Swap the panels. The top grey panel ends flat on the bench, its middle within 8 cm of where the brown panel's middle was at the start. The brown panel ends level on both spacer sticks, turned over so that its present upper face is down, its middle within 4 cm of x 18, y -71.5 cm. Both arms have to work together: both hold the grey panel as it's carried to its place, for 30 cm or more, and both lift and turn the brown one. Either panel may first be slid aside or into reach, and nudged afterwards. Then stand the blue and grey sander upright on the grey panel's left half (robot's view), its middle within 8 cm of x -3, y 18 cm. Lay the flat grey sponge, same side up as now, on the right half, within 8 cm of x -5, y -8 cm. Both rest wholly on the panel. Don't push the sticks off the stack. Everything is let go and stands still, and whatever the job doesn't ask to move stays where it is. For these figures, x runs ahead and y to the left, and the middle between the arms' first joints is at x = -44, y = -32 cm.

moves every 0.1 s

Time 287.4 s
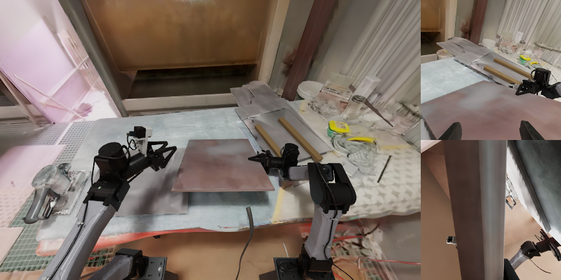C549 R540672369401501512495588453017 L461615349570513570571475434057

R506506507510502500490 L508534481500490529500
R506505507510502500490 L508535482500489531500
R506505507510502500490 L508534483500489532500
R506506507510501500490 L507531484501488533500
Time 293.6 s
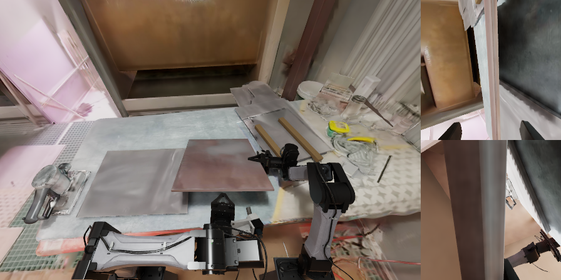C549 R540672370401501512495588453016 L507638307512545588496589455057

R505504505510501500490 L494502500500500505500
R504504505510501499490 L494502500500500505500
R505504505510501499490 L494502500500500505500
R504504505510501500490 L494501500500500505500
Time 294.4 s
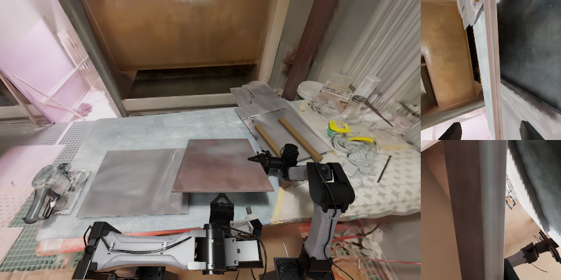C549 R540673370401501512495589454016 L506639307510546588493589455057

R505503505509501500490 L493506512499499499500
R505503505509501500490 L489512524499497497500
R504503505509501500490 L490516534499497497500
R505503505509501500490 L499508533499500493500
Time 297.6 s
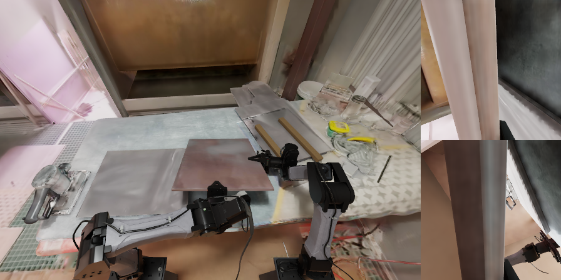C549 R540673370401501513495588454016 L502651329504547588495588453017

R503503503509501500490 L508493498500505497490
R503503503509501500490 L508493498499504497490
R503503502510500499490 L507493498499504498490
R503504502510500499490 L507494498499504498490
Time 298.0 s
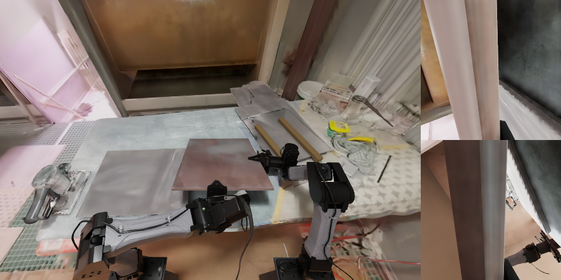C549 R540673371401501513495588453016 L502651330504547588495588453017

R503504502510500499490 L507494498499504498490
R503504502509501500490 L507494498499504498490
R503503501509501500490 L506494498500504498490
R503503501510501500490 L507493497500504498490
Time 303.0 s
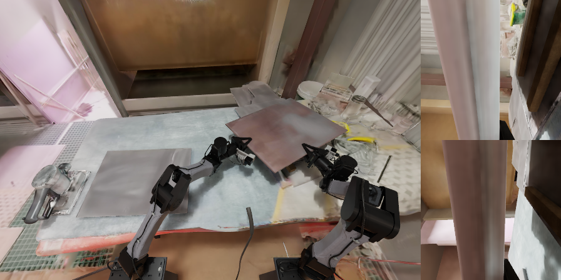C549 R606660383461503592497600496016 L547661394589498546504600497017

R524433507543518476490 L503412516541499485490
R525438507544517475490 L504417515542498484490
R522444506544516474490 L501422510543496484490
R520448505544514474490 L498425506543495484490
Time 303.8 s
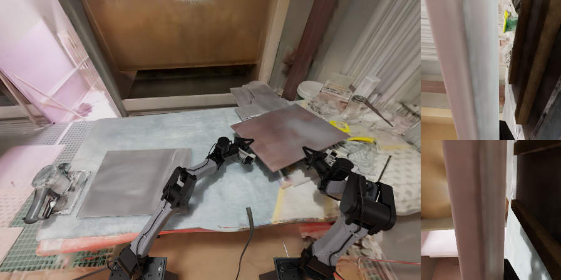C549 R610668384468507594500600493016 L552671400592497540505600494017

R515471505538511476490 L491437500542492486490
R515479505536510476490 L491441500541492487490
R515484504534510477490 L492446500539492488490
R516490502532510479490 L493452500537492490490
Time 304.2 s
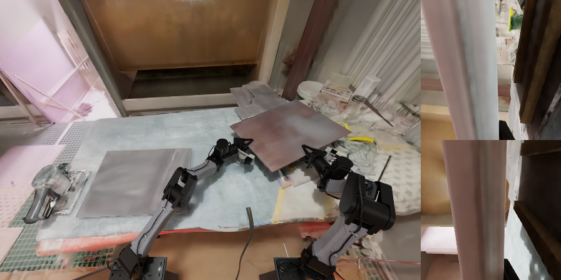C549 R610666386467504594505600497016 L551671401591492541509600499017

R517497501529511480490 L495460499534493492490
R518502500527511481490 L496468499531493494490
R519507500525511482490 L496474500528493495490
R519507500524511483490 L497476500527494496490
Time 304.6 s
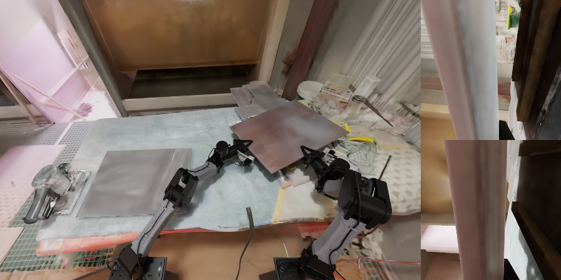C549 R610672387467504594504600497016 L551677401591493542508600499017

R518498498523511483490 L497471500526494495490
R517482497525511482490 L498457499528495494490
R516467497529510480490 L498447500530495492490
R516471497527509481490 L498452500528496492490
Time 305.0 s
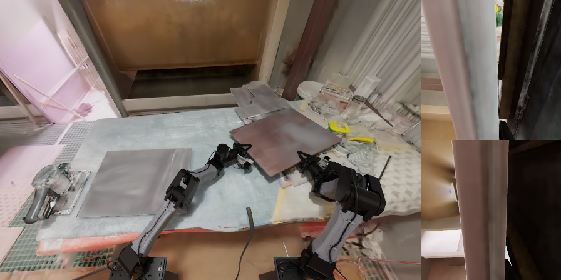C549 R610681388468508594501600492016 L551684401591497542504600497017

R516476497526509482490 L498457500526496493490
R515481497524509483490 L498462501525496493490
R516486497523509484490 L499467501523497493490
R516490496521509484490 L499471501521497494490
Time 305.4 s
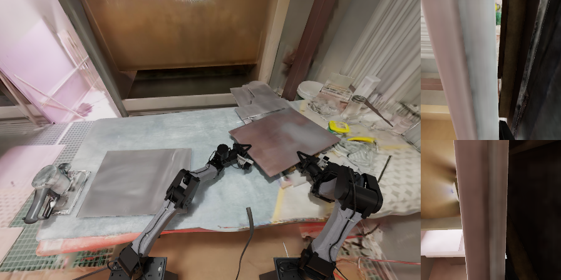C549 R610683388467506594501600494016 L551685401590497543504600498017

R516488495521509484490 L499470500521498494490
R515485494520510484490 L499469500520498493490
R515484494520510484490 L499468500520498493490
R515484493520510484490 L499468500520498493490
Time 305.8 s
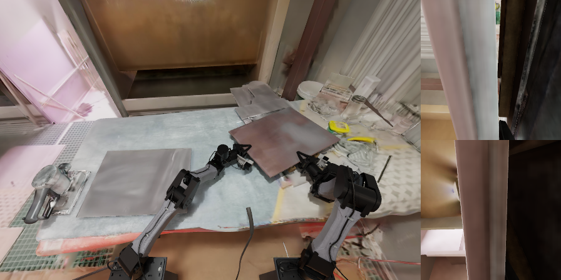C549 R610683389467505594500600494016 L551685401590497544503600499017

R515484493520510484490 L499468500520498493490
R515484493520510484490 L499468500520498493490
R515484493520510484490 L499468500520498493490
R515484493519510484490 L499467499519498493490
R514482493519509485490 L498466499518499494490
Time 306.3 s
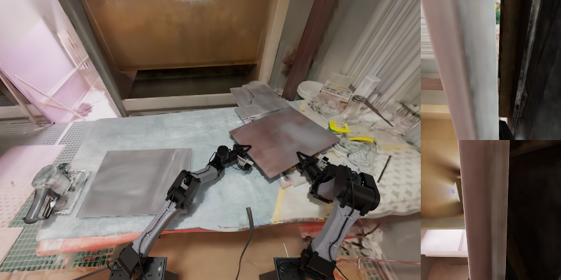C549 R611684389468505595502600496016 L552687402590496544504600502017

R513479493518509485490 L498464499517499494490
R513478493518508486490 L497463499516499494490
R512477493518508486490 L497463499516499494490
R512477492518508486490 L497463499516499494490
R512477492518508486490 L497463499516499494490
R512477492518508486490 L497463499516499494490
R512477492518508486490 L497463499516499494490
R512477492518508486490 L497464499516499494490
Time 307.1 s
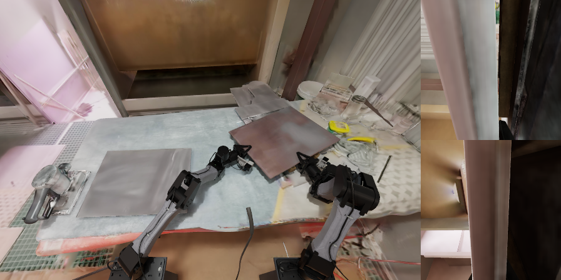C549 R611685389469505595503600496016 L552687401590496544504600502017

R512477493518507486490 L497464499516499494490
R511475493518506487490 L497463499515499493490
R509473493518505488490 L496463500515500493490
R509473493517505488490 L496462500514500493490
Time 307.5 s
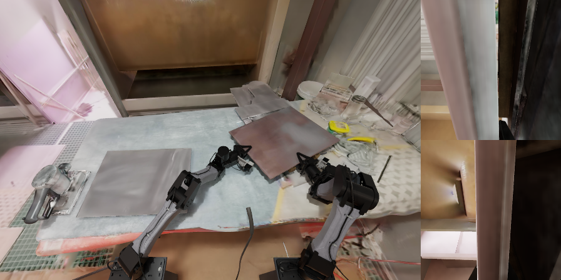C549 R611686389471505595504600496016 L552687401590496544503600503017

R509473493518505488490 L496462500514500493490
R512473488517505488490 L499462494514500493490
R515472483518505488490 L502462489514500493490
R510484481513503491490 L501477488508500495490
R505494482509501495490 L499491489501500497490
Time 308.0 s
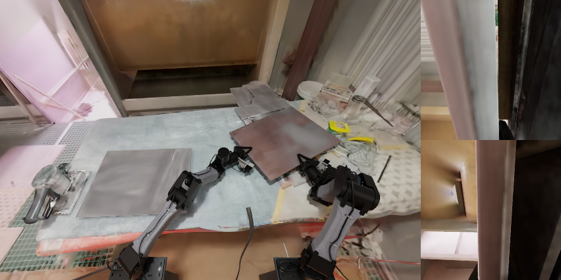C549 R612687387471505596505600497016 L553688399590495543503600505017

R501504485504500499490 L497504491494500500490
R497513486500498503490 L496516493487500503490
R494523485496497506490 L497529494481501505490
R490532484492495509490 L497544493475501506490
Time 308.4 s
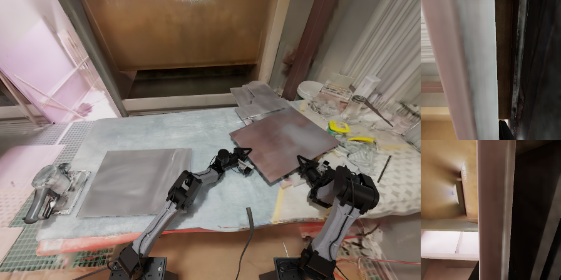C549 R611688386471504596505600497016 L552689398590495544503600506017

R487542483487494512490 L496558493468502508490
R483552481483492515490 L496572491462502510490
R483550482482492514518 L496571491463502510529
R484548482482492514518 L496570491463502510529
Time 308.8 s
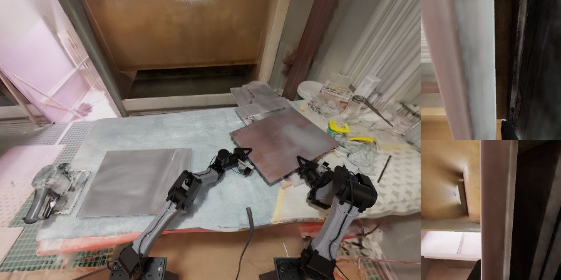C549 R612688385472501596504600500025 L552690398590497544501600505033

R484547482481492513515 L496567491464502509522
R479554483478491515500 L495564491465502508500
R476557484477490516500 L495564491465502508500
R476558484476490516500 L495564491465502508500
R476558484476490516500 L495564491465502508500
R476558484476490516500 L495564490465502508500
R478557475476490516500 L487563486464502508500
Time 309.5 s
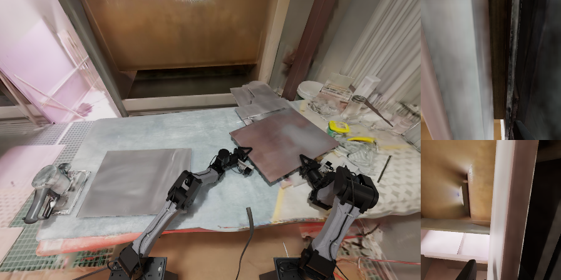C549 R614686385473498596506600503033 L552691398590498544500600504044

R480556467475490516500 L478561481464501509500
R484555459475491516500 L471561477464501510500
R483550456475490516500 L468557475466501509500
R481541456478488514500 L468553474468502508500
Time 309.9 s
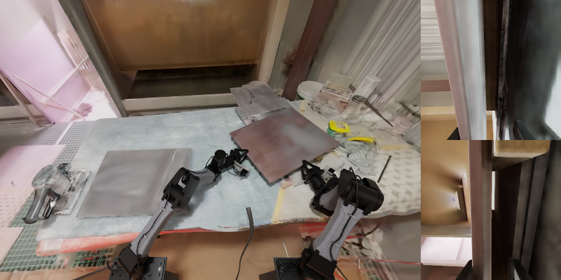C549 R617691377477503597503600497033 L545692395589504545496600499044

R478534457480487514500 L467550473468502508500
R477533456479487514500 L467544472468502508500
R476535454478487515500 L466539472468502508500
R477531456477487514500 L471526474469502508500
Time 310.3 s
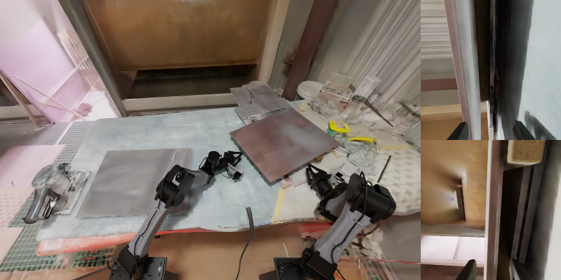C549 R620687369478505597507600497033 L536694391588511545490599495044

R478528457476487514500 L476513477472502507500
R477521462477487511506 L482498479473502506500
R476517465477487509506 L487483480474502504500
R474515469477487508511 L490472481473501502507
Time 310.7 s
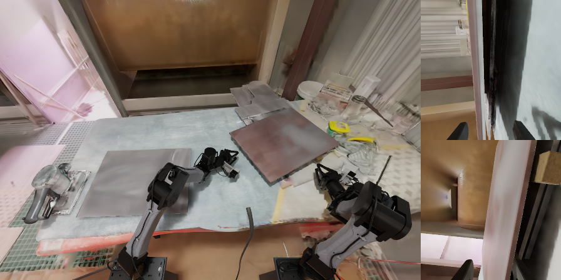C549 R625677363480509598521598495041 L531687390587518546484598492046

R473514472476487508508 L490470481472500502507
R473510477476486507513 L491472481469500502508
R475504481476486505509 L491474482467499502505
R473515482477487510505 L493491484468499502500
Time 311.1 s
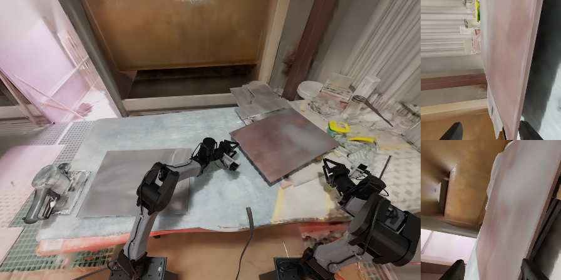C549 R627665362481515597537593493055 L530671390586521546482598489055

R471528481477488515500 L495502485470499500500
R469540480477490520500 L495514485472499500500
R469548480478491523500 L495519485472499499500
R470546481479492523500 L496516485474499498500
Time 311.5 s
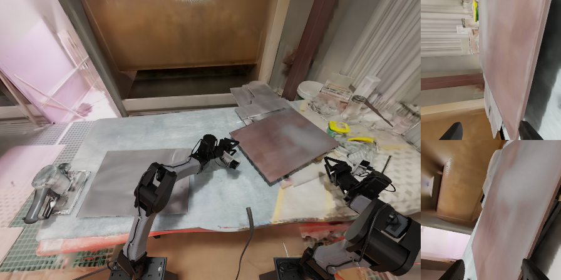C549 R627663362480520596541591490055 L530669390586525545480597485055

R471541483481492522500 L496514486475499498500
R472540483482492522500 L496513486475499498500
R472538483483492522500 L496513486475499498500
R472537484483492522500 L497512486476499497500
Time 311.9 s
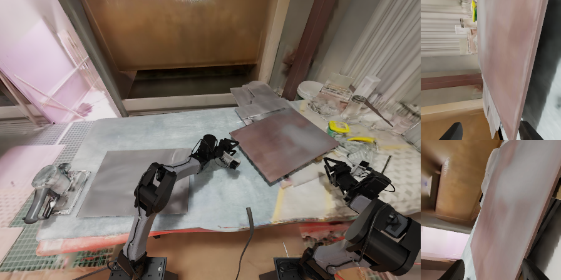C549 R626664361480521596540591489055 L529670390586526545479597484055

R472537484483492522500 L497511487476499497500
R472537484483492522500 L497511487476499497500
R472537484483492522500 L497511487476499497500
R472537484483492522500 L497511487476499497500
R472536484484492521500 L497511487476499497500
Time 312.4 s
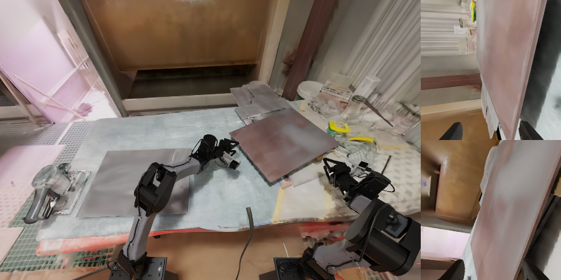C549 R626665361478522595538591487055 L529671389586527544479596482055

R474533485485493520500 L497509487478499497500
R476531486486494518500 L497507489480499497500
R478531487486494517500 L497506491483499498500
R479530487486495517500 L497509492484498498500
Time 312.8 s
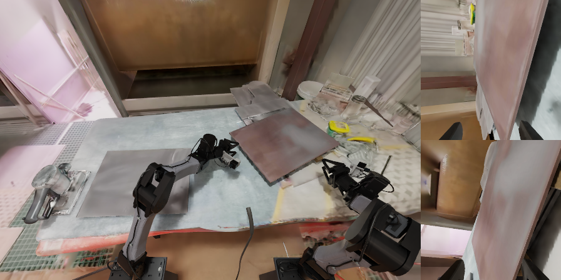C549 R625666360476523594536592486055 L529670388586528542480595477055

R479530487487495517500 L498511493485498499500
R480529487487495516500 L498510494486498499500
R480529487487495516500 L498509493486498499500
R480529488487495516500 L498509494486498499500
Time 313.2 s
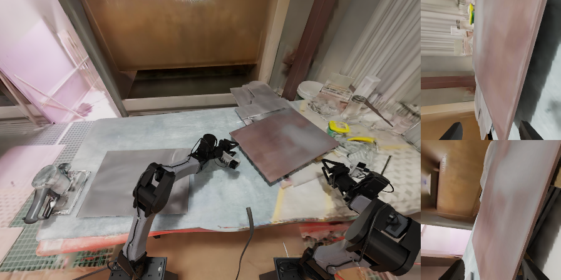C549 R625666360476523594536592486055 L529670388586529541480595476055

R480528488487495516500 L498509494486498498500
R480528488487495516500 L498508494486498498500
R480528488487495516500 L498508494487498498500
R480528488488495515500 L498508494487498498500
R480528488488495515500 L498508494487498498500
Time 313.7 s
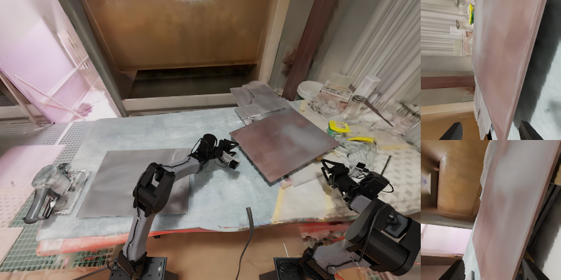C549 R624666360475524594535593486055 L529671388586529541480595476055

R482527488488496515500 L498508494487498498500
R483526489488496514500 L498508494487498498500
R484526489488497514500 L498508494487498498500
R484526489488497514500 L498508494488498499500
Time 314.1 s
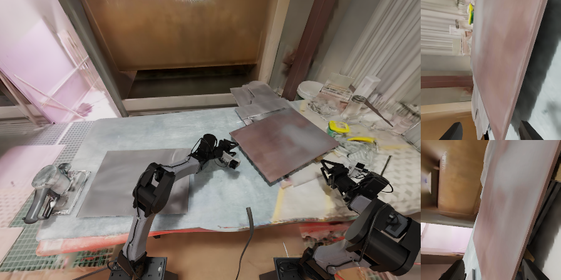C549 R623667360474524594534593486055 L529671387586530541481594472055

R484526490488497513500 L498507495490498499500
R484526490488497513500 L499507496492499500500
R484525490488497513500 L499507497494499500500
R485525490488497513500 L499507497495499500500
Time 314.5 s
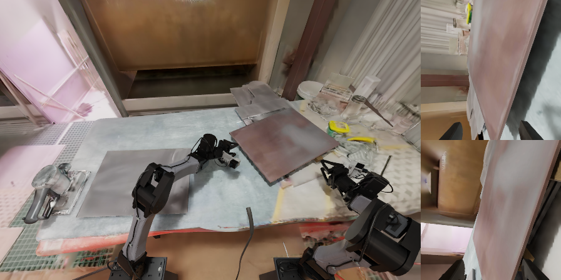C549 R623667360474524594534593486055 L529671387586531540481593468055

R485525490489497513500 L499506498495499500500
R485524490489497513500 L499506498495499500500
R485524490489497513500 L499506498495499500500
R485524490489497513500 L500505498496499499500
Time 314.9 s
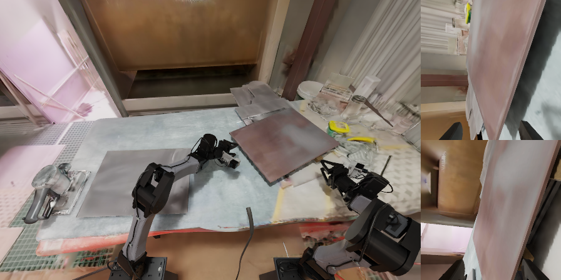C549 R623667360474524593534593485055 L529672387586532540481593467055

R485524490489497513500 L500504498496499499500
R485524490489497513500 L500504498497499499500
R496518488488499505506 L480494490494496500500
R507511487488501497506 L460485482492492501500
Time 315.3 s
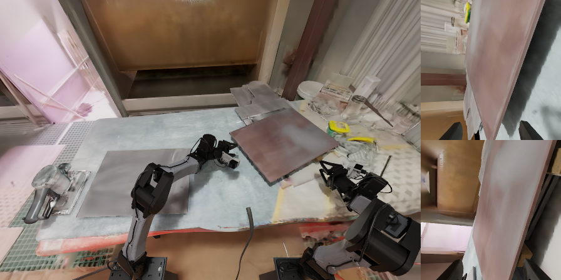C549 R622669359473527592532593483059 L526671385585533540481591464055

R519504488489503489509 L444475477490488501505
R530493491491505482506 L438469478490486501505
R532491492491506478508 L438476479488484501506
R531493491490506477505 L438488478485484502500
